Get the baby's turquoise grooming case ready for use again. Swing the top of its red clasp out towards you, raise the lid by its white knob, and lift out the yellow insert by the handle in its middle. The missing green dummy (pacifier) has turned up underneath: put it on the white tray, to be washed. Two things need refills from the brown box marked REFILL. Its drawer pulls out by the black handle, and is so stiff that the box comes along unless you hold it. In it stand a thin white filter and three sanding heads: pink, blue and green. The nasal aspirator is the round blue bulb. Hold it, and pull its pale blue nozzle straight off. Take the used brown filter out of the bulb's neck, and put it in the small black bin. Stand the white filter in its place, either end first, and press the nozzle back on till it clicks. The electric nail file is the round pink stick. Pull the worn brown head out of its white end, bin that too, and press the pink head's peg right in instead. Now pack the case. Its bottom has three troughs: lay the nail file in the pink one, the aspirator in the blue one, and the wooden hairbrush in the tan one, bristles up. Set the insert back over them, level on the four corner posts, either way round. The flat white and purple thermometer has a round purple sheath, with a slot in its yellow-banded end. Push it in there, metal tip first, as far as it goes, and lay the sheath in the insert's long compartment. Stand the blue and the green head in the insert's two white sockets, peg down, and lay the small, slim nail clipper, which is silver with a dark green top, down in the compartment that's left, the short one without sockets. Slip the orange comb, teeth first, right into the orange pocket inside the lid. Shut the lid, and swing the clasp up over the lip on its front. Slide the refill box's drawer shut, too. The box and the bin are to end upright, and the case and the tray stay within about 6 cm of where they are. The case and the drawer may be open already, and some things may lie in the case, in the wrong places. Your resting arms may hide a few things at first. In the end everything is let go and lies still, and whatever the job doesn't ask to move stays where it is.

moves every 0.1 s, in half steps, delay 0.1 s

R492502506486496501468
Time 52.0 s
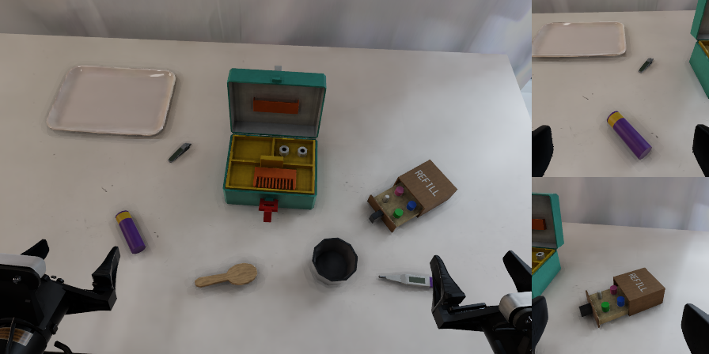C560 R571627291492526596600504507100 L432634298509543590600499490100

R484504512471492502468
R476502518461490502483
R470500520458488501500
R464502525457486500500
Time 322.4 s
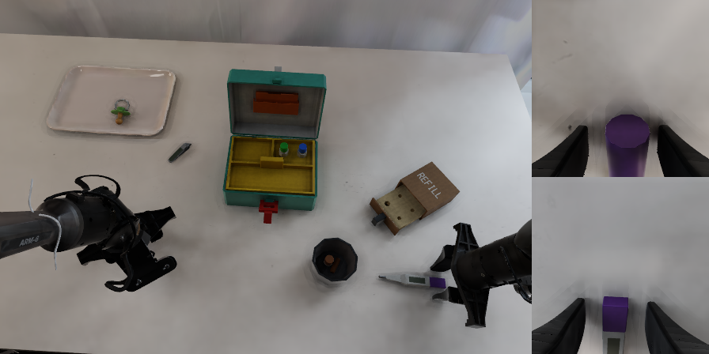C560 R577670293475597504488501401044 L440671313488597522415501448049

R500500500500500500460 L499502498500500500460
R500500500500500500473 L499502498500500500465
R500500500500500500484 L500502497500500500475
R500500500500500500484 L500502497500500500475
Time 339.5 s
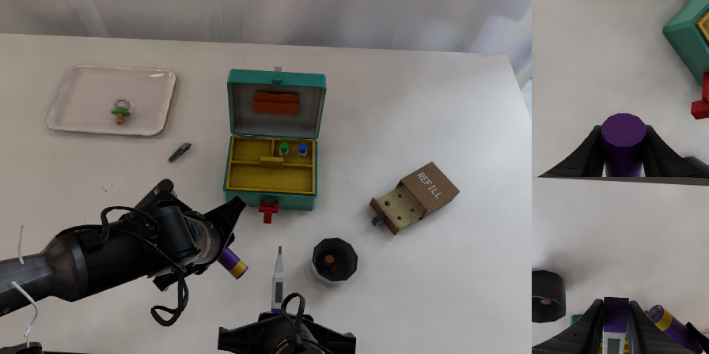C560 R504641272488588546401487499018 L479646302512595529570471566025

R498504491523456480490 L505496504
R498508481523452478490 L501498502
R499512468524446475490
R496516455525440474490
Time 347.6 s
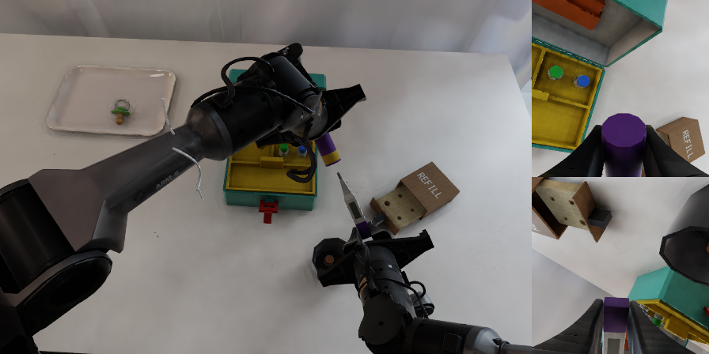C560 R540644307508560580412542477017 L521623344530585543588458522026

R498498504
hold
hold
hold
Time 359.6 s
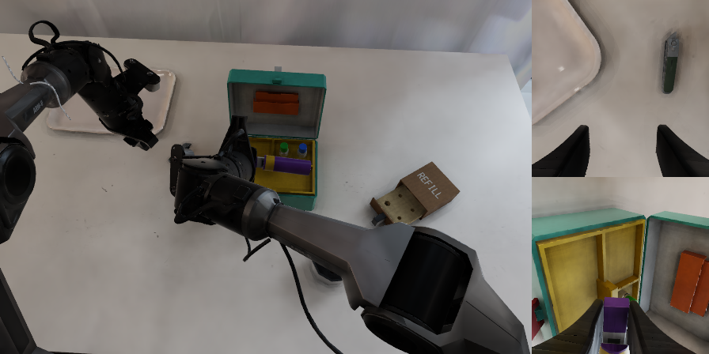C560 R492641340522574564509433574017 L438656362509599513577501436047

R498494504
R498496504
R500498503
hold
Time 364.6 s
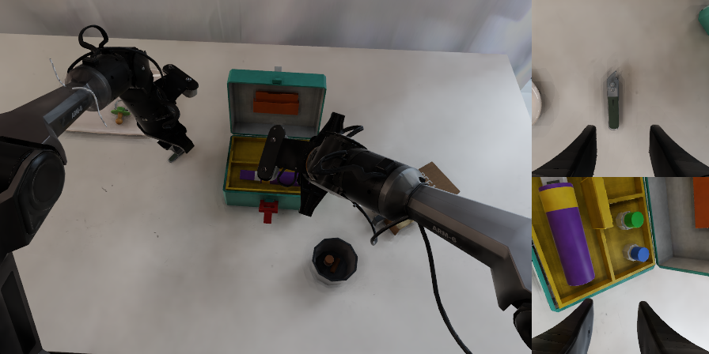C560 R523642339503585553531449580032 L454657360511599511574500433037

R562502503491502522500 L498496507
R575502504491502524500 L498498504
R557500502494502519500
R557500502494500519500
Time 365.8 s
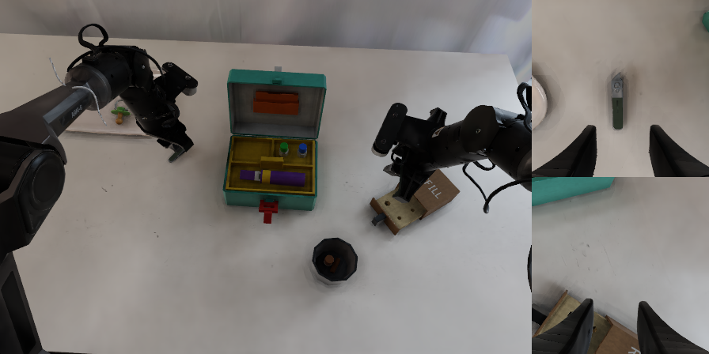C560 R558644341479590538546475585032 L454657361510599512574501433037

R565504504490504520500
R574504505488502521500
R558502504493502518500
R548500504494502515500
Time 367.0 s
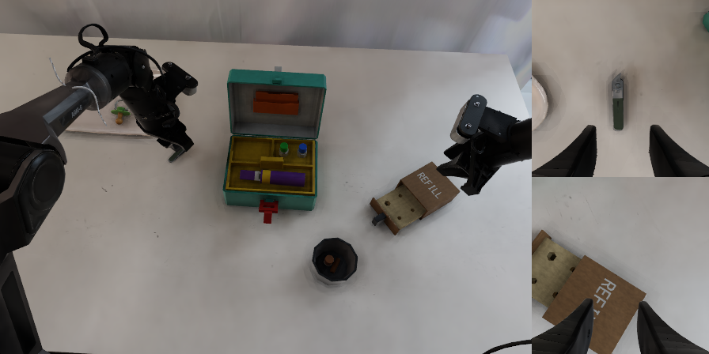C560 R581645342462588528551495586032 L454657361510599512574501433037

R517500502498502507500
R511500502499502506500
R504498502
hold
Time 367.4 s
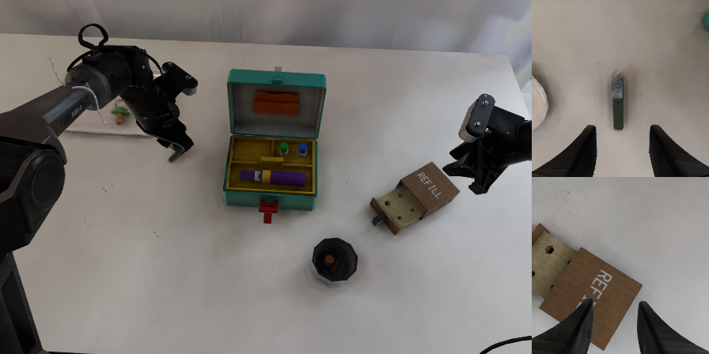C560 R583646342461588526551497586032 L454657361510599512574501433037

hold
hold
L501522504
L500538507
L500548507
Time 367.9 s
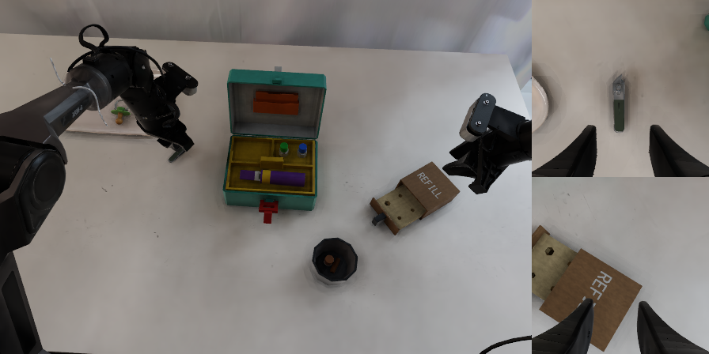C560 R583645342460588527552498586032 L454658362510599513575501433037

L500548503
L502542499
L502536496
L502530496
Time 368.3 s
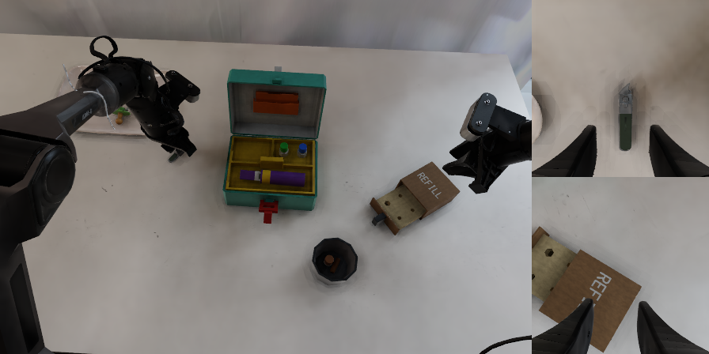C560 R583645342459587527552498585032 L453664363510599514575502434037

L505526496
L505524496
L505524494
L505524494
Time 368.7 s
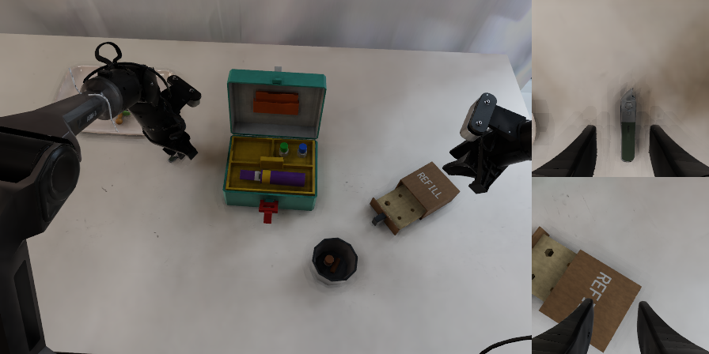C560 R583645342459587527552498585032 L453668364509599514575502434037

L505518494
L505512494
L504508492
L504506492
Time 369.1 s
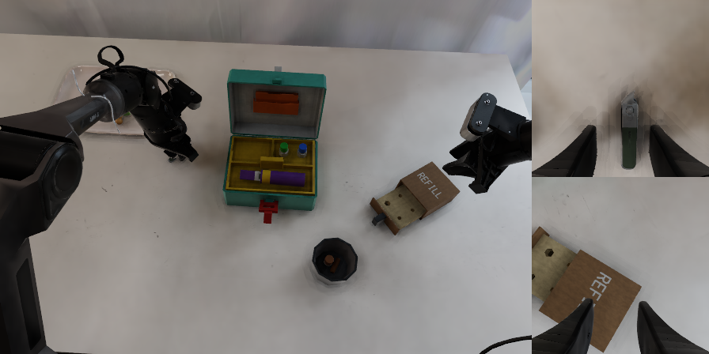C560 R583645342459587527552498585032 L453670364509599514575502434037

L504506492
L506506491
L504506492
L502504496
hold
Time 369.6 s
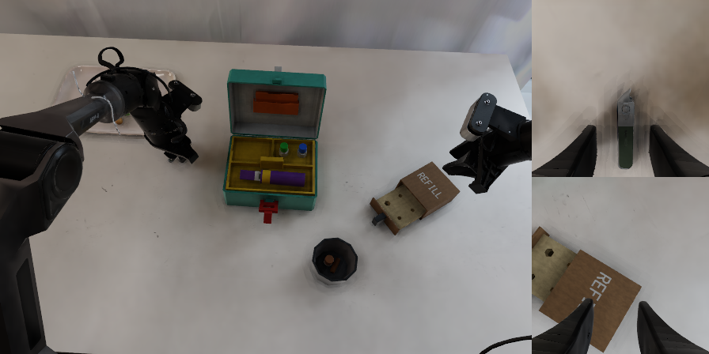C560 R583645342459587527552498585032 L454670363510599513575501434037

hold
hold
L500500500500498500463
L500500500500498500463
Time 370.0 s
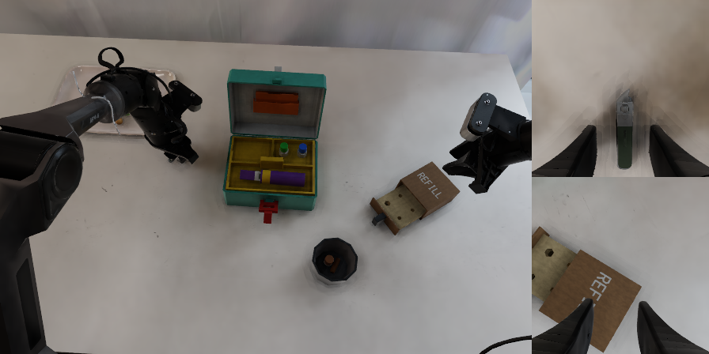C560 R583645342459587527552498585032 L454670363510599513575501434029

L500500500500498500479
L500500500500500500490
L500500500500500500490
L500500500500500500490
L498480497
L496460495
L494434492
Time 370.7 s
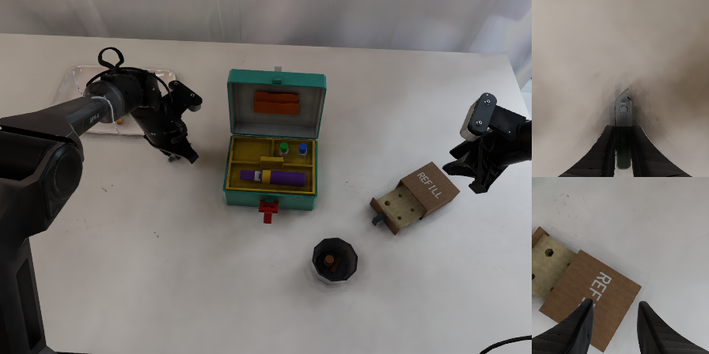C560 R583645342459587527552498585032 L454670363510599513575501434011

L493410490
L495426494
L494452499
L492476499
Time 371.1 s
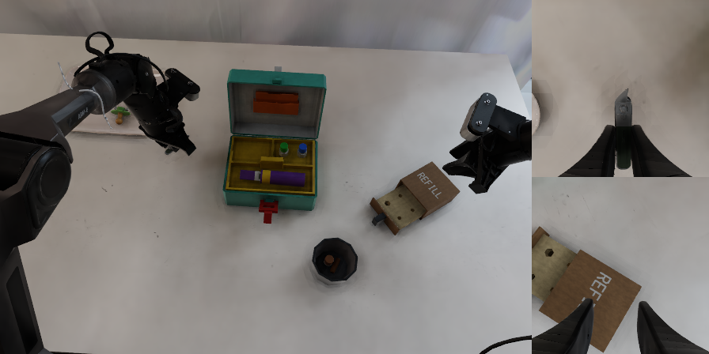C560 R583645342459587527552498585032 L454661362511599512574500433011

L493484500
L493484500
L493484500
L494484502
L497488502
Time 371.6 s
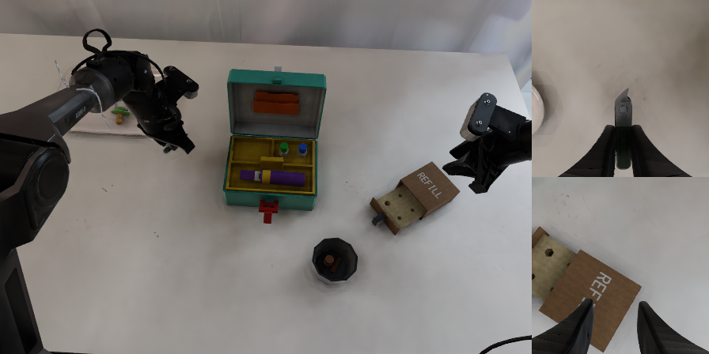C560 R583645342459587527552498585032 L454659362510599513575501433011

L498494501
hold
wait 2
L509470498502484493490
L518440497503470488490
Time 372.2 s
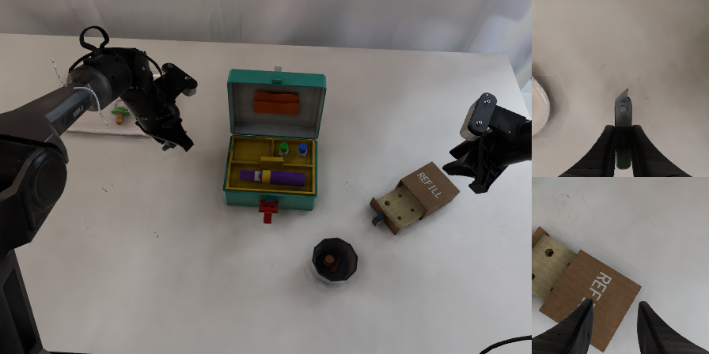C560 R583645342459587527552498585032 L453658362510599514575501434011

L526422495505460484490
L535418494506456481490
L541430492506454481490
L547440492503456480490
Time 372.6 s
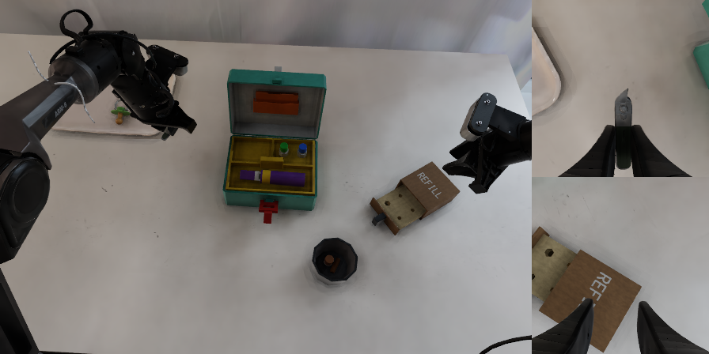C560 R583645342459587527552498585032 L455646361513597519588497452011

L553460490500456480490
L554474489498456481490
L557486490497454482490
L558494491497454482490
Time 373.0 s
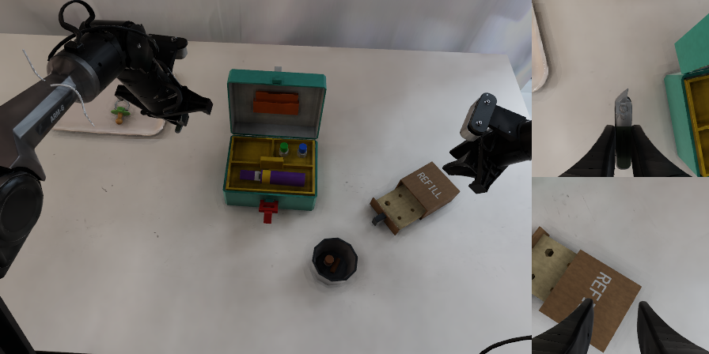C560 R583645342459587527552498585032 L462638360516596523597489477011

L558498494498454484490
L556500495498456484490
L556502495498456484490
L556502495498456484490
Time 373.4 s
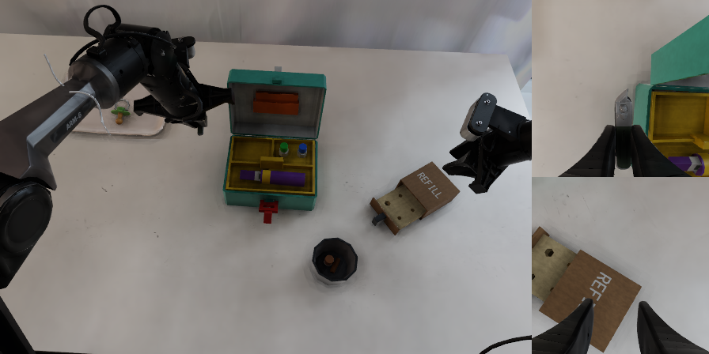C560 R583645342459587527552498585032 L471638358518595525598481503011

L556502495498454484490
L558502497496454485490
L556504498498454484490
L557506500499456486490
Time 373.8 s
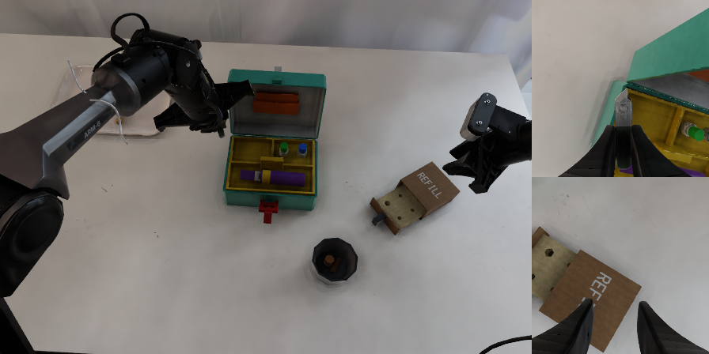C560 R583645342459587527552498585032 L479637356518594528592474530011

L554514499499456486490
L553518500499456486490
L538518504500470490490
L532520503500474490490
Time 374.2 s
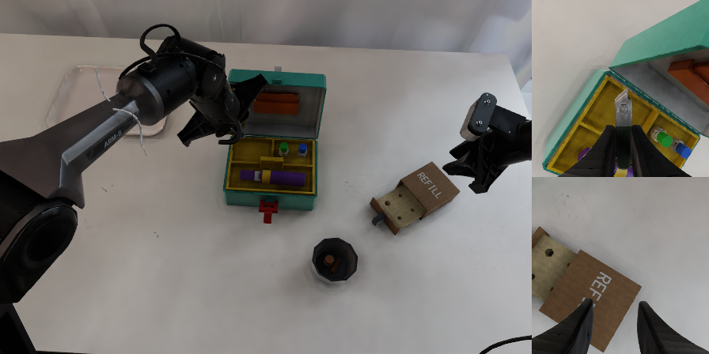C560 R583645342459587527552498585032 L487637355517594531579469552011

L529524506501476492490
L531526504501474492490
L524524502501484494490
L520524500499488496490
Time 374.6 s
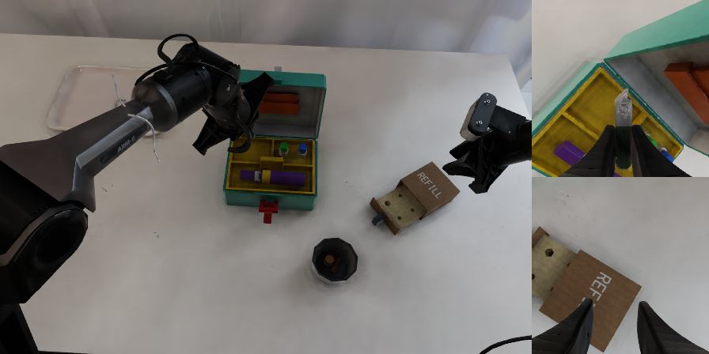C560 R583645342459587527552498585032 L490639355516593534569465564011

L518526501499488496490
L520528500499486496490
L520530500499484496490
L520530497499484496490
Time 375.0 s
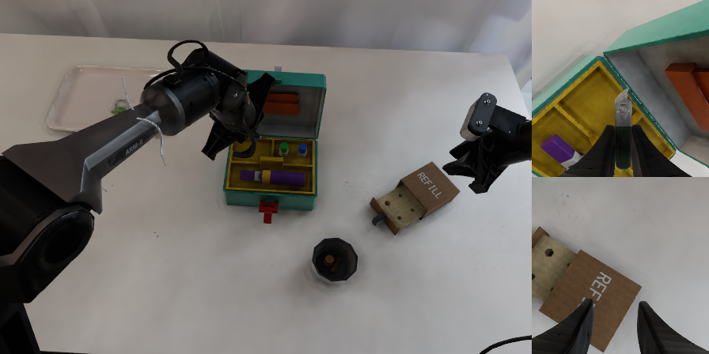C560 R583645342459587527552498585032 L492640355515593535562464570011

L516526498500490497490
L513522500
L508518501
L508518501
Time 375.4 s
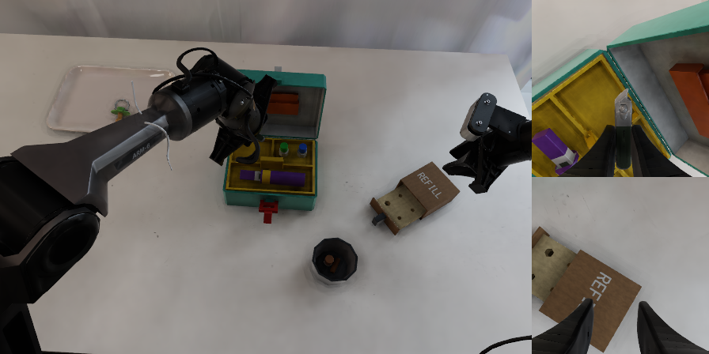C560 R583645342459587527552498585032 L493642355515592536556462574011

L508518501
L508516501
L507514500
L504508499
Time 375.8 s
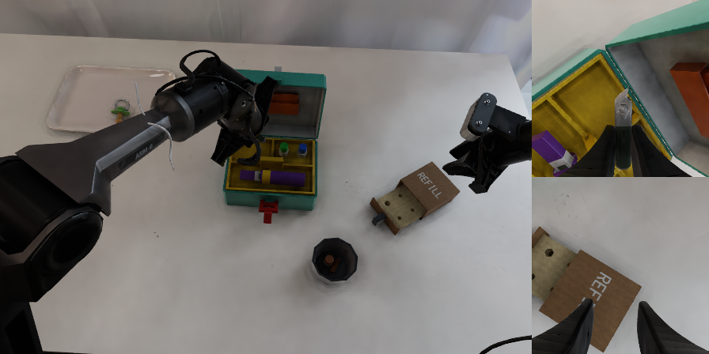C560 R583645342459587527552498585032 L494643355515592536556462574011

L502504499
hold
hold
hold
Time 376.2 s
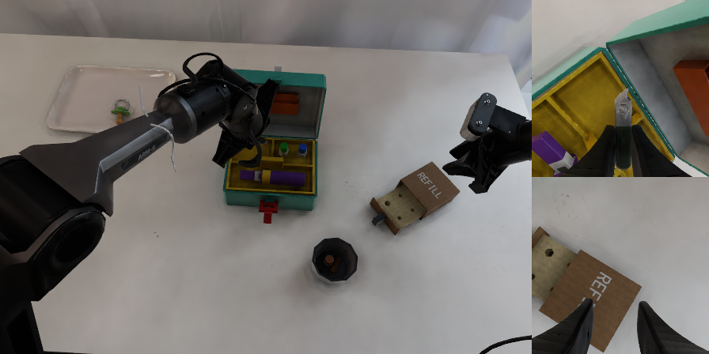C560 R583645342459587527552498585032 L494644355515592536557463573011

hold
L498520501
L497538502501500502490
L497546502
L498544504502498503490
L498534504
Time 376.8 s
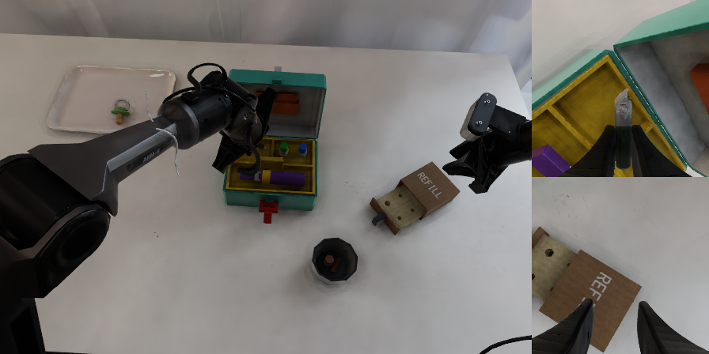C560 R583645342459587527552498585032 L494649355514592536558463573011

L500526503
L500520503
L500518503
L500518503
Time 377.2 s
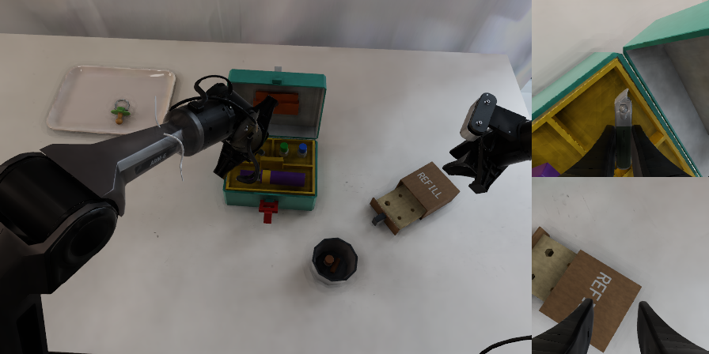C560 R583645342459587527552498585032 L494654355513592537558463573011

L500518500
L498516501
L498510501
L498506501
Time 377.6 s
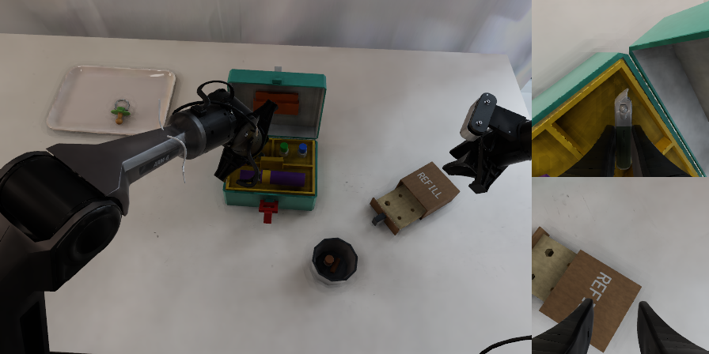C560 R583645342459587527552498585032 L494656355513592537558462573011

hold
hold
hold
L498502501500498500514
L498502501500498500509
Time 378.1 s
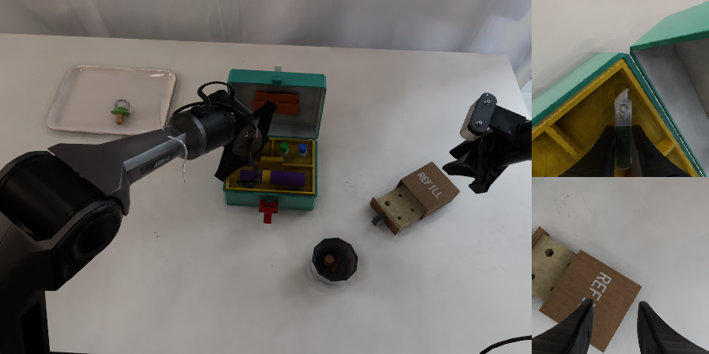C560 R583645342459587527552498585032 L494657355513592537558462573012

L500500500500500500505
hold
hold
hold
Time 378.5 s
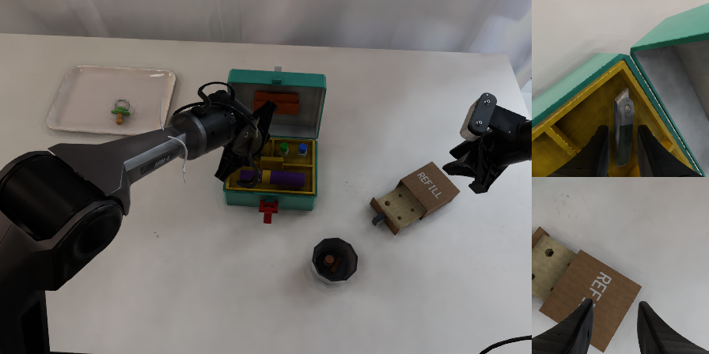C560 R583645342459587527552498585032 L494657355513592538557462573019

L499468496
L497438492
L495408484500508500500
L499386476500516500500
L499386466498528501500
L499396458498534504500
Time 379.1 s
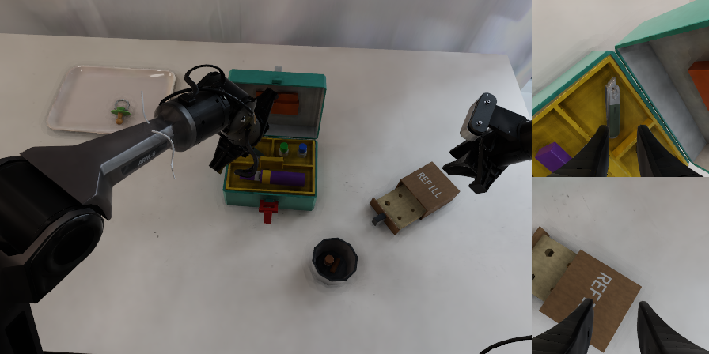C560 R583645342459587527552498585032 L493645353514592537561463570019

L498404454496538505500
L497408452495540504500
L498434467497528502500
L499460478498516501500
